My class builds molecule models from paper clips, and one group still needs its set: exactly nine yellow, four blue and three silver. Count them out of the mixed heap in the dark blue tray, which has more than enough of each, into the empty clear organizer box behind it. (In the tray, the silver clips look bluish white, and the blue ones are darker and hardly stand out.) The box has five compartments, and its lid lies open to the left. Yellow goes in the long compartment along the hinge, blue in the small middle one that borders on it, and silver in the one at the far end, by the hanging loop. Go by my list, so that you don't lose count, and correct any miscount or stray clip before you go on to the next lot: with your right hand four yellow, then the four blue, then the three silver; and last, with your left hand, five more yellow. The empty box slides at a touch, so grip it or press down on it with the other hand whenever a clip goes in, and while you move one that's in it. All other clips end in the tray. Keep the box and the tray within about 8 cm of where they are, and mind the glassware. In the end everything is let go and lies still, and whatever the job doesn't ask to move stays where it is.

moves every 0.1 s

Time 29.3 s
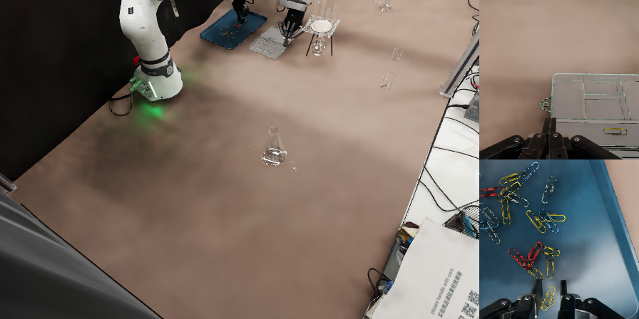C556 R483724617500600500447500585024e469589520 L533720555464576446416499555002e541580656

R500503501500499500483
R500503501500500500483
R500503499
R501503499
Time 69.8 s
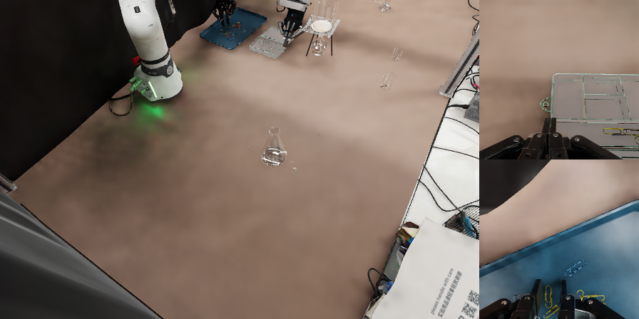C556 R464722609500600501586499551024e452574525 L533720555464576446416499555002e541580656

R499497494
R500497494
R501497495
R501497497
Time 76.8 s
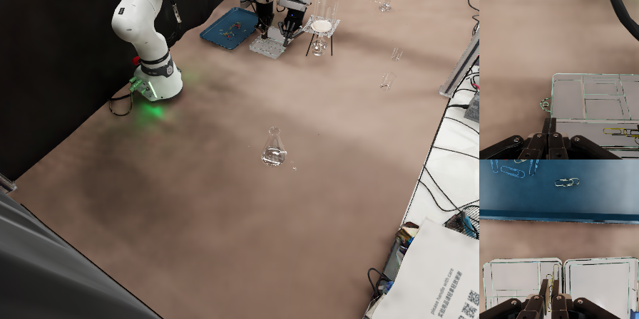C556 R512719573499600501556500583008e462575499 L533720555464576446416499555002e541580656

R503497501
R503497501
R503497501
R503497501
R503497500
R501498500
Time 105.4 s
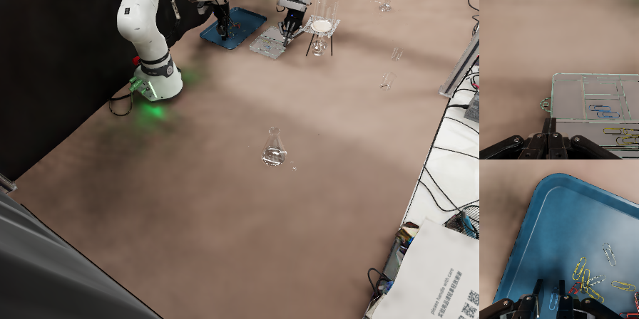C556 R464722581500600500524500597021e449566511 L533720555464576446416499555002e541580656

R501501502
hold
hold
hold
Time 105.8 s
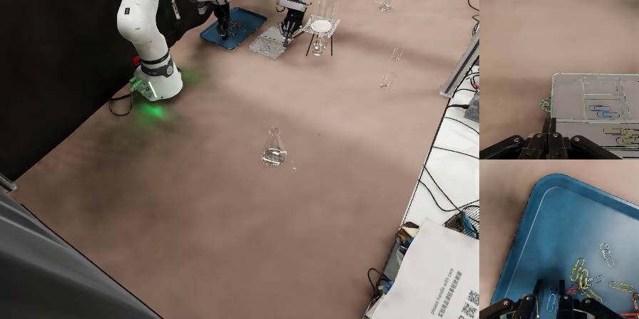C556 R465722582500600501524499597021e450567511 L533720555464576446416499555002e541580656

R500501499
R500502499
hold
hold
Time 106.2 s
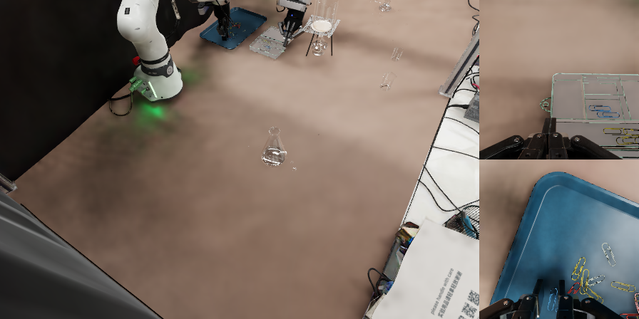C556 R465723581500600500524500597021e450567511 L533720555464576446416499555002e541580656

hold
hold
R500501501
R500502501
hold
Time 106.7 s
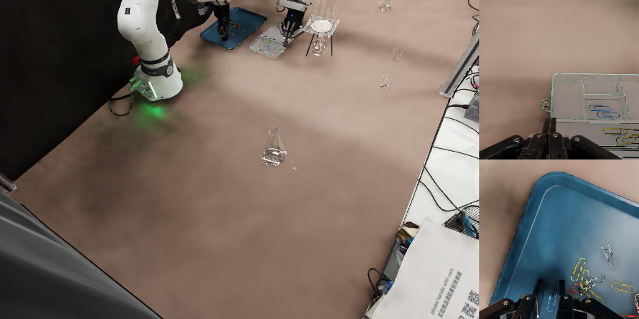C556 R465723582500600500524500597021e450567511 L533720555464576446416499555002e541580656

hold
hold
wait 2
R500501500
R500503500
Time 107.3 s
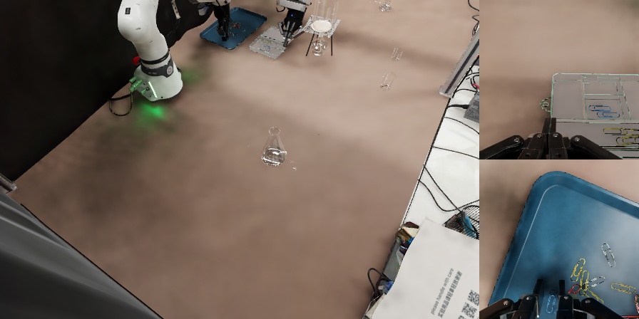C556 R465724582500600500524500597021e450567511 L533720555464576446416499555002e541580656

R499503500500501500487
R499503499500501501487
R499503499500501501487
R498503498
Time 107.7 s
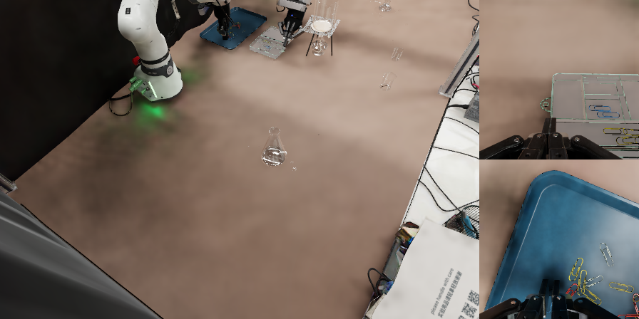C556 R465724582501600501525499597008e450567511 L533720555464576446416499555002e541580656

R498503498
R498503498
R498500498
R498497498
R498491498
R498485497
R502479496
R507475491499501500500
R532470478498503499500
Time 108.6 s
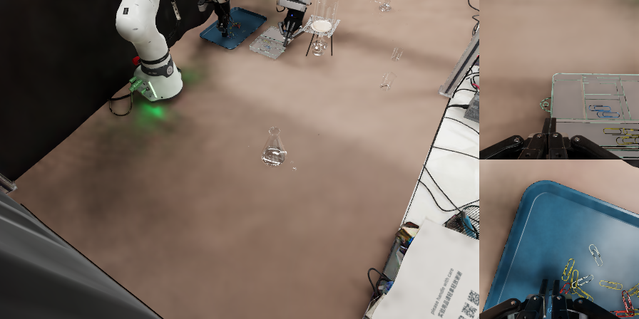C556 R465720584498600503528498596008e450567508 L533720555464576446416499555002e541580656

R556466466497506498500
R577469456496507497500
R588474452496508497500
R588483454497509498500
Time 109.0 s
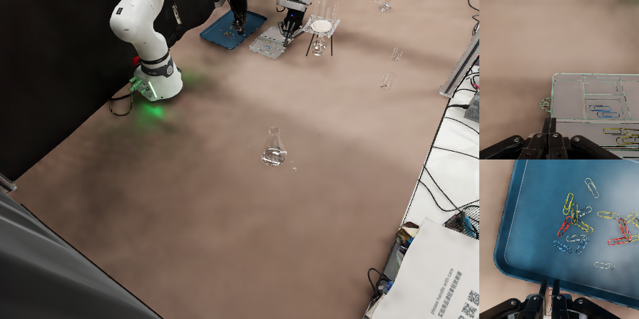C556 R488714574500600502537498593008e449565501 L533720555464576446416499555002e541580656

R584491458498509500500
R569501468499507501500
R555511478500505503500
R532514489500501503500
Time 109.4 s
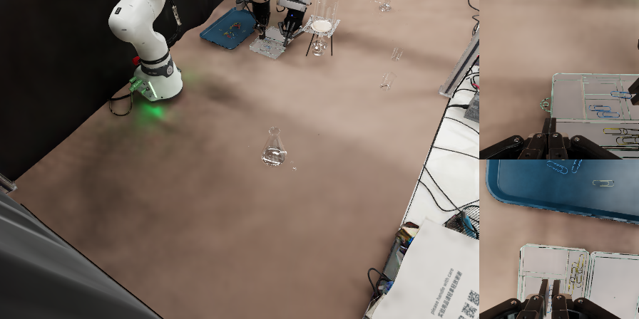C556 R510714563502600501546498589008e454568496 L533720555464576446416499555002e541580656

R516514497500499503500
R505511502499497502500
R501506503499497501500
R502502502498497500500
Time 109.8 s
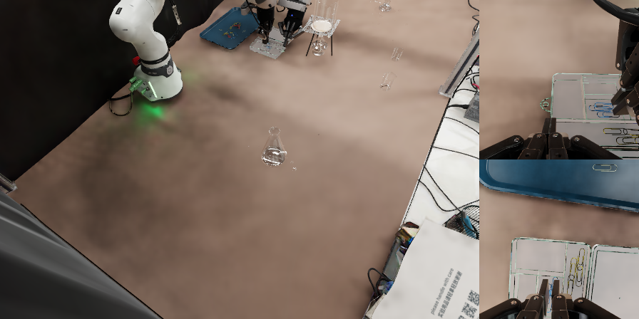C556 R512719563499600502546499589008e459572495 L533720555464576446416499555002e541580656

R502500500
R503498500
R503497499
R503496500
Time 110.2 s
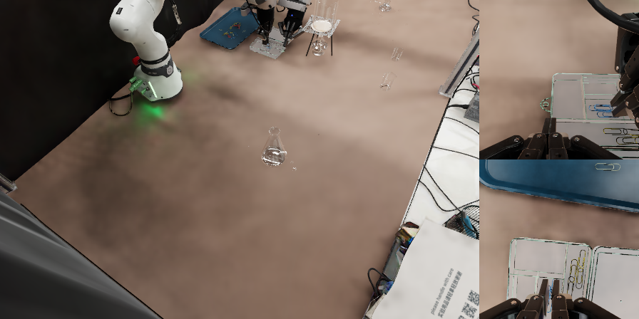C556 R513720563500600501546499589008e460573495 L533720555464576446416499555002e541580656

R503495500
R502495500
R502496500
R501496499
R501496499
R500497499
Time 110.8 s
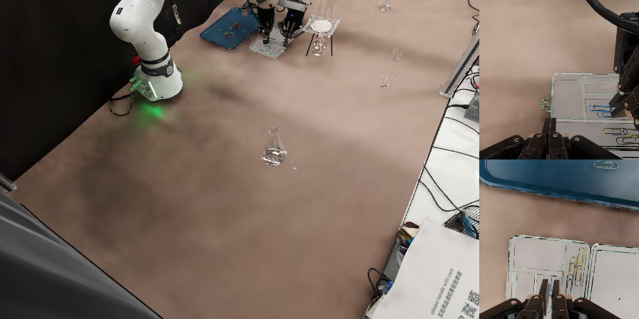C556 R513719563500600500545500589008e460573496 L533720555464576446416499555002e541580656

R500497500
R499498499
R499498499
R499498498
R500498498
R500499498
R500499498
R500499498
R500499498
R500498498500500500506
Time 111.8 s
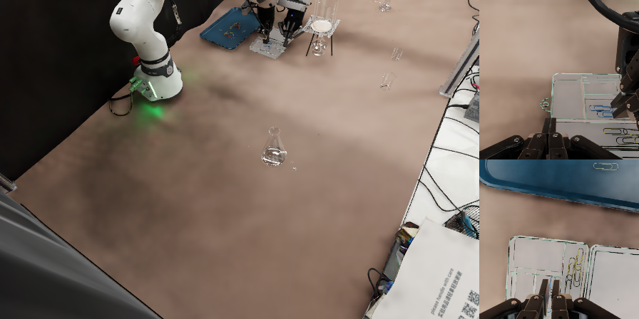C556 R513719563500600500545500589008e460572496 L533720555464576446416499555002e541580656

R500498498500500500506
R500495498500500500506
R499492499
R496489500500505500500
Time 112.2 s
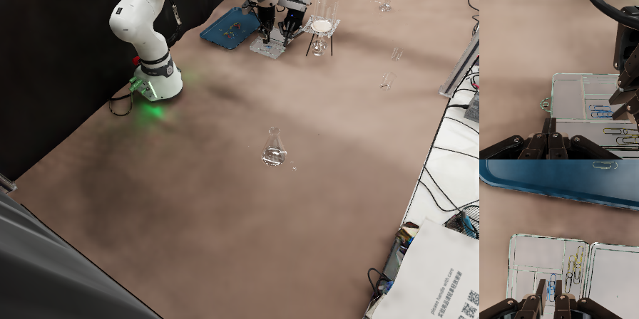C556 R514718563500600500545500589014e459572495 L533720555464576446416499555002e541580656

R492487502500510500500
R474485509500527501500
R457484515500542501500
R443487521500554500500
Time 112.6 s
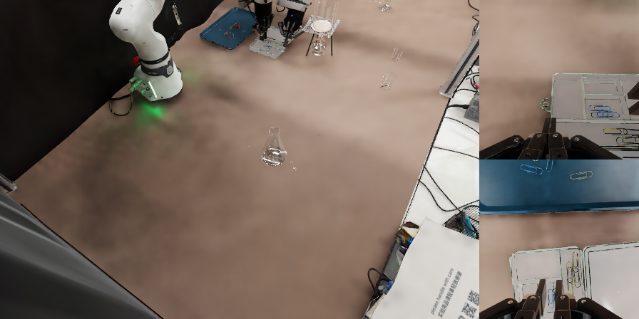C556 R508715566498600500567501574014e455569497 L533720555464576446416499555002e541580656

R437489524499560499500
R435494525499563498500
R437497523499564498500
R442504522500564497500
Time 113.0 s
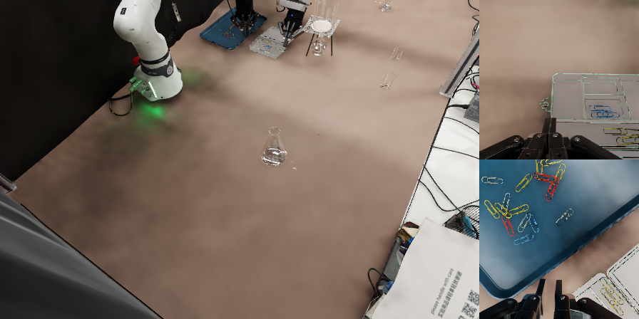C556 R487714573498600499598502521014e446563506 L533720555464576446416499555002e541580656

R447509520500561497500
R464508514501545498500
R473512512502538499500
R481517510502536499500
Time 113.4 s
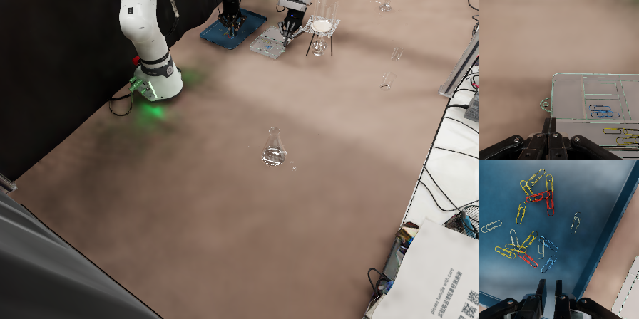C556 R474717577499600498597500474014e440562512 L533720555464576446416499555002e541580656

R488516507502528499500
R492515506502519499500
R495512506502511500500
R497510506502507500500
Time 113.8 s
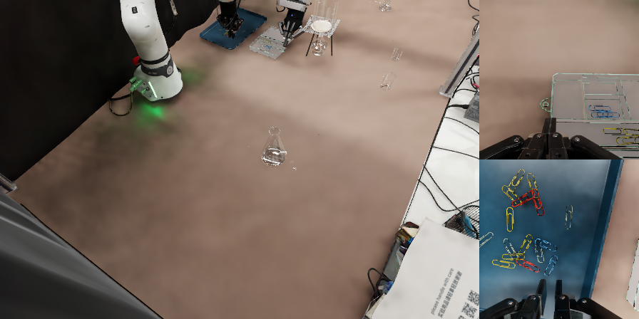C556 R472719577501600498590498457014e440562515 L533720555464576446416499555002e541580656

R497509506502504501500
R497509506502503501500
R496509506502503501500
R496509506502503501500
